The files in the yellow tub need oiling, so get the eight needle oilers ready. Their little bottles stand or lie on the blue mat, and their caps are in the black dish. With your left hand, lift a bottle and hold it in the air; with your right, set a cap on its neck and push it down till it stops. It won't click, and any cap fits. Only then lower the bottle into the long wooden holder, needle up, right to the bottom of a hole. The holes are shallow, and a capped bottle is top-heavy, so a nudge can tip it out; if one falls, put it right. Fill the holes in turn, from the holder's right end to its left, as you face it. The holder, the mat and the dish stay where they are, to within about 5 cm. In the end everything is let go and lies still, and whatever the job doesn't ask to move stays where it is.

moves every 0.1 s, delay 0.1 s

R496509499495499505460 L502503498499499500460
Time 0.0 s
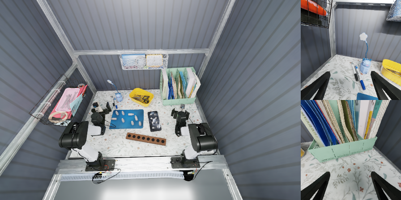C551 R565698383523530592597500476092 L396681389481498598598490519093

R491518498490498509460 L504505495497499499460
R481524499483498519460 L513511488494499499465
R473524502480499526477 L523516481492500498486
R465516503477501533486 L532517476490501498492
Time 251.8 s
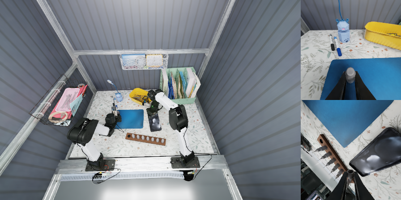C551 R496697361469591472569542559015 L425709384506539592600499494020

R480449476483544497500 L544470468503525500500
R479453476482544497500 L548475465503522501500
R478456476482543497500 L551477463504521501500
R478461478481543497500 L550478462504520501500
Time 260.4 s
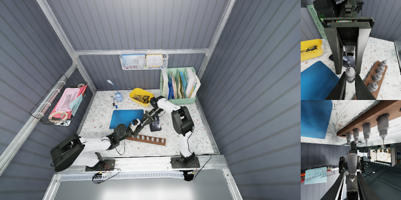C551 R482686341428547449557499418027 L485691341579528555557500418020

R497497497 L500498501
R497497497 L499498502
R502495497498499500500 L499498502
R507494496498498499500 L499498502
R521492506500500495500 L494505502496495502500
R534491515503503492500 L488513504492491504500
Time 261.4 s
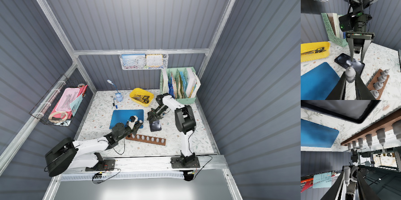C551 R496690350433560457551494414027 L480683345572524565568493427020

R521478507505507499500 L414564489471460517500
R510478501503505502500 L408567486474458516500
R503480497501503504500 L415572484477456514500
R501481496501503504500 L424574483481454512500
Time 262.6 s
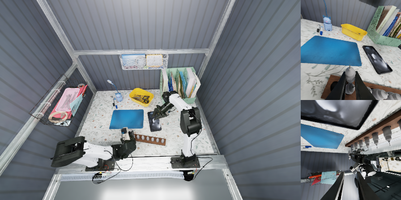C551 R504684353431564466543498410027 L462702334511531595597477497020

L469528493498497519500
L468526494498497520500
L466526494498497521500
L466526494498497521500
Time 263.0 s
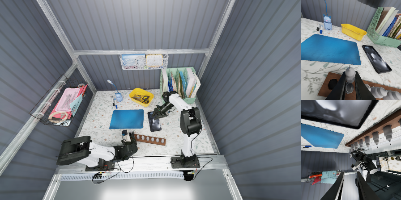C551 R504684353430563466543498410027 L463704334511529595597475497020

L466526495498497521500
L465526495498497522500
L470523495498498520500
L478518495497499517500
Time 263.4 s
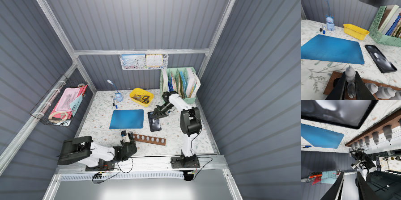C551 R504684353430563466543498410027 L459705333507528596598478499020

L482519495496500516500
L487516496496501514500
L494507498498501508500
L498502499498501504500
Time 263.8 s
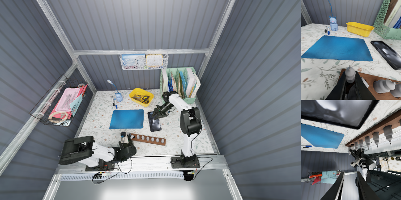C551 R504684353430563466543499410027 L455710332503531595600490500020

hold
hold
L503498500
L504497501
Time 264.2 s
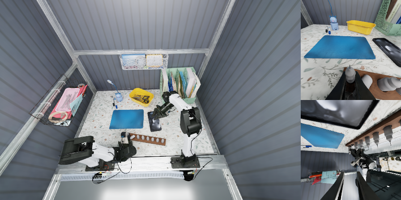C551 R504684353430563466543499410027 L453711332502533595600495500020

L504497501
L503497501
L503497501
L503497501
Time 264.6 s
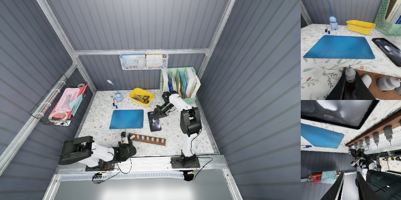C551 R504684353430563466543499410027 L454711332503533594600494499020

L502498501
L502498501
hold
hold
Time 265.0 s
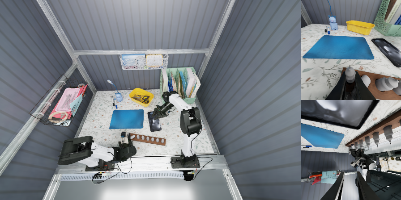C551 R504684353430563466543499410027 L454710332503533594600493499020

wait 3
L497500499500500502500
L495499498499500505500
L496494499495502508500
L498490499492504510500
L496489509485506508500
L492494516480507508500
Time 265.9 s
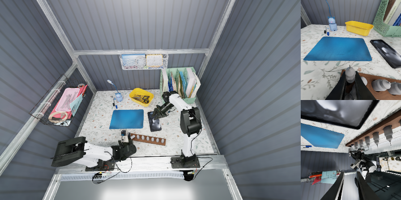C551 R504684353430563466543499410027 L455706333504536593600493498020

L486499523480508507500
L488502524481510505500
L489504524484513503500
L492501525487514500500
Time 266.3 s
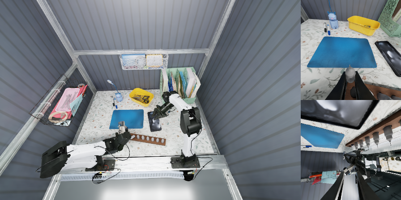C551 R504684353430563466543499410027 L449701343504550587600493500020

L494498526493516498500
L495495527497517496500
L495492528502518496500
L494489530505519495500
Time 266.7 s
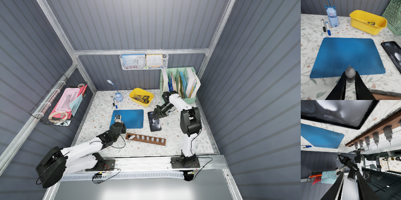C551 R504684353430563466543499410027 L441701352509557582599491495020

L491487529509519496500
L488487528512519498500
L486488526514519501500
L483490525515519503500
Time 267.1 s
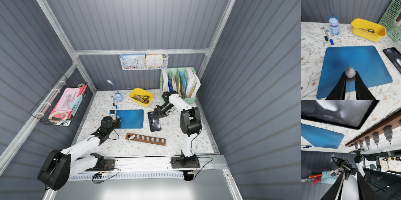C551 R504684353430563466543499410027 L431697363518551584598489486020

L479489525516517504500
L475487525517515505500
L476489522515512505500
L477489521513509505500
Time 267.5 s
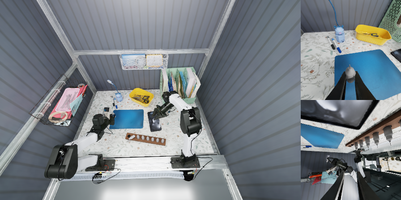C551 R504684353430563466543499410027 L419697371522543588598494479020

L485491516509506503500
L490493513507503502500
L499494508505503501500
L502495506504503500500
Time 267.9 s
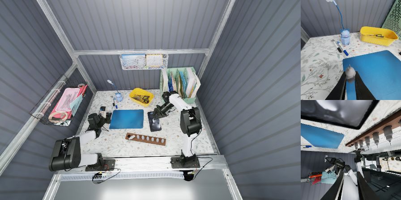C551 R504684353430563466543499410027 L411697375521540589597499477020

L504495505503503499500
L504495504503503499500
L504495504503503499500
L504496504503503499500
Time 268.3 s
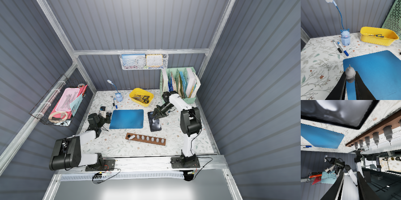C551 R504684353430563466543499410027 L411697375522539589597500477020

L503496504502502499500
L502496503
L501497501
hold
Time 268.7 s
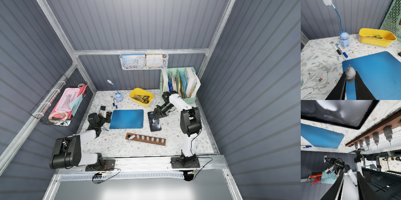C551 R504684353430563466543499410027 L412696376524537590597499475020

hold
hold
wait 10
R500501498504495499512 L499499504503499501500
R500503497508490499512 L499497509505498501500
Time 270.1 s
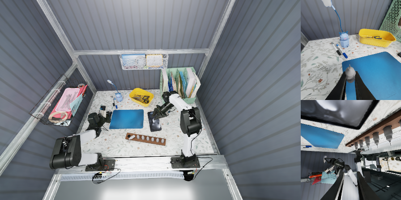C551 R504684353431564466543499410030 L412695376524537590597499474020

R497505495516479499506 L503504517507497501500
R494506494522471499500 L506513524507497501500
R488507492527463500500 L512524528505498500500
R486507491529458501500 L514526530505498500500
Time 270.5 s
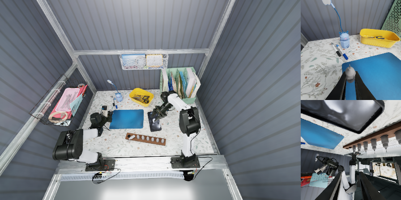C551 R503686352437569464558510419038 L413701380523536591597501475020

R485507491528457502500 L513522528506499500500
R484507493528456502500 L511519524506499500500
R483507493526455502500 L506513515504499499500
R481507493525455503500 L504509509503499499500
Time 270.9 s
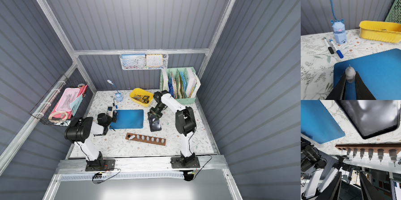C551 R497688349452578460584528454038 L418713386524538589597500474020

R478507492524454503500 L502504505503499500500
R476507491523454503500 L501504504
R471507491522454503500 L501505503501499500500
R468508490521454504500 L501506502
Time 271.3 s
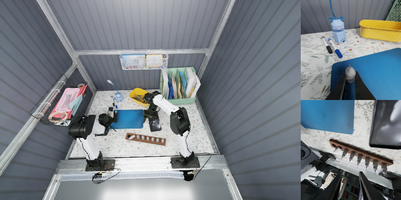C551 R489691345468586461594535501038 L418715387524536590597500474020

R465509488521454504500 L501504502
R464510487520454504500 L501504502
R465510487520453504500 L501503502
R466511488519452505500 L501503502
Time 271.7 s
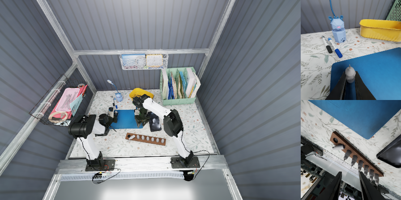C551 R478694339482592466581534549038 L418716387524536590597500474020

R472511489519451504500 L501503502500499500522
R475510490518451504500 L501503502500499500522
R479509493518450504500 L501503501500499500514
R481508496517450504500
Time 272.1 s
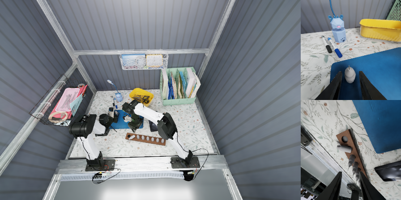C551 R469698333494597475547525584038 L419716387523536590597500475041

R484507498516449503500 L500499499
R485506500516449502500 L499499497
R486506500515448501500 L499498492499501500500
R486505501515448500500 L498497486
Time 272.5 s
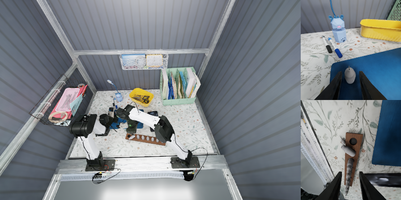C551 R466700331502599487502513599038 L419716388523536591597500475041

R486505501513450499500 L497495480
R487505502513451498500 L498490477498502500500
R487507501510458498500 L497485480
R487509499509465499500 L496485481
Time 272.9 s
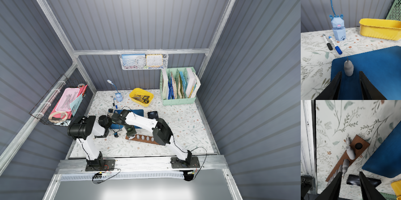C551 R464702329507600500457503590038 L418715383523537590597500476041

R492513497505478499500 L497489483499502500500
R496515496502488498500 L498493485
R496509498501494500500 L500498488
R495504500501497501500 L501500491
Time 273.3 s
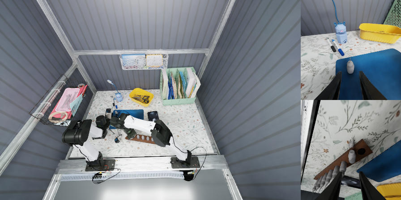C551 R463705328509599505439501579038 L417710381522535591597500476041

R496503499501497501500 L501503491
R496502499 L501504492
R496502499 L501503492
R496501499 L500502492
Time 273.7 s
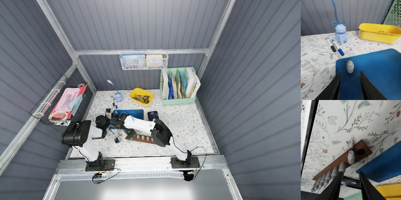C551 R463706328509599506439501579038 L417709380523536591597499476041

R496501498 L500502494
R497501498 L501500497
L501500498
L501500499
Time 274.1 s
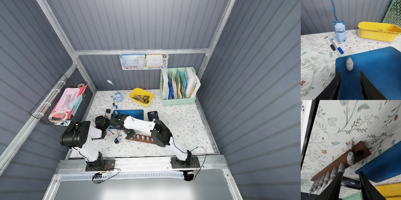C551 R462706328508599507437500578038 L417710379524537590597500474041

hold
hold
hold
R495504500498500504500
R489508499496500507500
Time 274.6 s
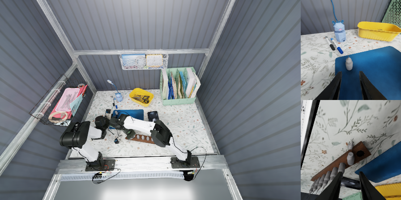C551 R462706328508599507437500577038 L417710378524537590597500474041

R489512499494500510500
R489513498493501512500
R493513499494501510500
R494506502496502510500
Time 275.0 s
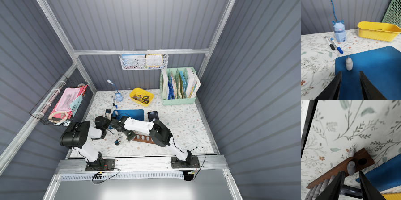C551 R461714326505600502436502577038 L417710378524537590597500474041

R493499503498501509500
R495496503500501507500
R495493502500501506500
R496495502500501505500
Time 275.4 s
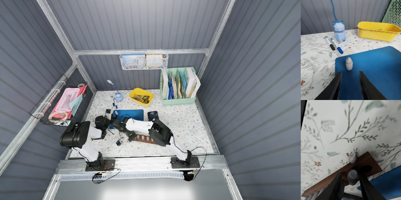C551 R462718326503600499437502577038 L417710378524537590597500474041

R497495502499501505500
R497496501499501504500
R497496501499501504500
R497496501499501504500
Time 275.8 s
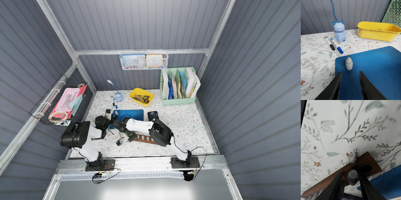C551 R462718326502600500437502577038 L417710378524537590597500474041

R497496502499501504500
R497496502499501504500
R497496501499501503500
R497496502499501503500
R497496501499501503500
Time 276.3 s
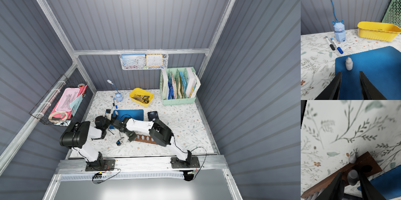C551 R462718326502600500437502577038 L417710378524537590597500474041

R498496501499501503500
R498496501
R498496501
R498496501
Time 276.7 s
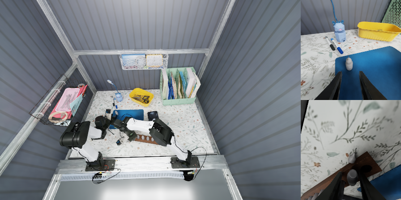C551 R461718327500600498437501578038 L417710378524537590597500474041

R500496500
R502496499
R502496499
R502496499
R502496499
R501496499
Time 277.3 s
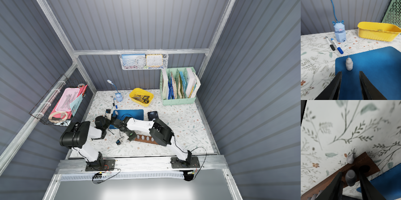C551 R461718327499600499437501578038 L417710378524537590597500474041

R500497500
R499498500
hold
R498499500
